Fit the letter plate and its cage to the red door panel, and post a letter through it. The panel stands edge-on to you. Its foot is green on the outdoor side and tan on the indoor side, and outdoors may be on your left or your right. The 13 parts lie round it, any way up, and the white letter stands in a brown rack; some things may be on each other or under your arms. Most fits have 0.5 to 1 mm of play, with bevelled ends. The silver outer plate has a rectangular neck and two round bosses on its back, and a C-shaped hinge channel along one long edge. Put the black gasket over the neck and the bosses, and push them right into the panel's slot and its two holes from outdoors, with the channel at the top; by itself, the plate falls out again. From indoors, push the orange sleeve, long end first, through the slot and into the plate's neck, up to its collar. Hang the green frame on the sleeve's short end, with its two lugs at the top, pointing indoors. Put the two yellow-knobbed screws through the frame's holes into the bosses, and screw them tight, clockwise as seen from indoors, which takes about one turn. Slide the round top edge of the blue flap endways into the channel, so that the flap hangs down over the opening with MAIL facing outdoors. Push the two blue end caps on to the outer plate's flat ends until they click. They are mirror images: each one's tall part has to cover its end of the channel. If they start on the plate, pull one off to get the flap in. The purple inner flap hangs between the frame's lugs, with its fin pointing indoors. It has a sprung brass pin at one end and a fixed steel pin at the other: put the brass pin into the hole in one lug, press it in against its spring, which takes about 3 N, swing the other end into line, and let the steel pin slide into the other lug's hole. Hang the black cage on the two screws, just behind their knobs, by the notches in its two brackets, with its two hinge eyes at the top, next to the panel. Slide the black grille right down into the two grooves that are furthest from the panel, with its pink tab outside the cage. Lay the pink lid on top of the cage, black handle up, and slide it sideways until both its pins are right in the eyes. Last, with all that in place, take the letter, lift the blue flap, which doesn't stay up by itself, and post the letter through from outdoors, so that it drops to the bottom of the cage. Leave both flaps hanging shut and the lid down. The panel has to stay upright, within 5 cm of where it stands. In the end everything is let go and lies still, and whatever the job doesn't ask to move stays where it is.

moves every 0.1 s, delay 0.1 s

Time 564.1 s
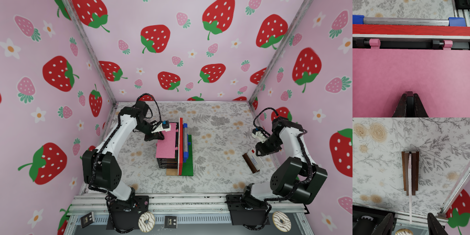C551 R614682332501600500596499528044 L480665347563578499498500400008

L499500521507499501493
L499500520507499501493
L499500518507499501493
L499500514505499501493
L500501510504500501493
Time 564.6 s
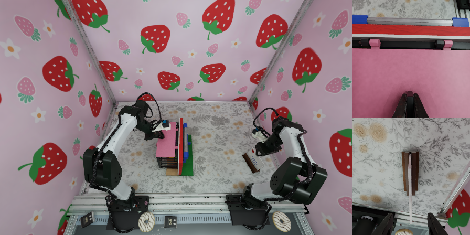C551 R614682332501600500596499528044 L480665348563578499499500400008

L500501507503500501493
L500501507503500501493
L500502504502501501493
L500502501500501501493
L500502501
L500502501
L500502501
L499502501
L499502502
L499502502
L500502501
L500502501
L499502502
L499502502
L499502502
L499500507503500500493
L498499512505499500493
L498499515506499500493
L498498519508498500493
L498498521509498500493
L498497523510498500493
L498497523510498500493
L498497523509498500493
L498498519508498500493
L499498516507499500493
L499499512505499500493
L499499510505499500493
L499500507503500500493
L499500504502500500493
L500500503
L500500503
L500500503
L499500503
L499500503
L499500503
L500500503
L500500503
L500500503
L499500503
L499500503
L500500503
L500500503
L499500503
L499500503
L500500503
L500500503
L499500503
L499500503
L499500503
L500500503
L499500503
L499500503
L500500503
L500500503
L500500503
R500506500 L499500503501500500528
R500511500 L499500503501500500528
R500516499 L499500501500500500521
R499520497 L499501497
R499521496 L498502495
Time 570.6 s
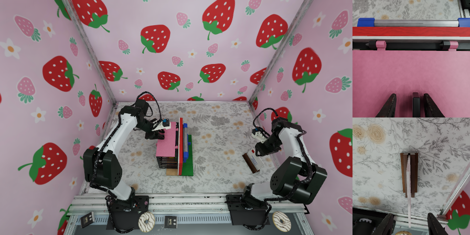C551 R614684333501600501596499528044 L480664350564577502499504400035

R499521497 L498501495
R499516497 L495497495
R500511498 L491493495
R499508498 L487488495497500501500
R499507497 L487484495
